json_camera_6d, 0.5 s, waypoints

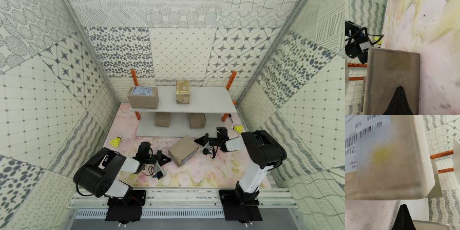R 167 186 793, -92 4 38, -21 -88 -42, 0. L -19 287 707, 93 17 33, -32 82 48, 0. Camera 783, 0 -63 -77
{"right": {"position": [0.167, 0.186, 0.793], "rotation": [-0.323, 0.464, -0.825, -0.209, -0.885, -0.416], "gripper": 0.000}, "left": {"position": [-0.019, 0.287, 0.707], "rotation": [0.187, 0.547, -0.816, -0.318, 0.820, 0.477], "gripper": 0.000}}

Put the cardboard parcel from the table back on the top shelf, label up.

{"right": {"position": [0.142, 0.205, 0.775], "rotation": [-0.311, 0.466, -0.829, -0.224, -0.883, -0.412], "gripper": 0.000}, "left": {"position": [-0.005, 0.262, 0.715], "rotation": [0.207, 0.548, -0.811, -0.296, 0.825, 0.482], "gripper": 0.000}}
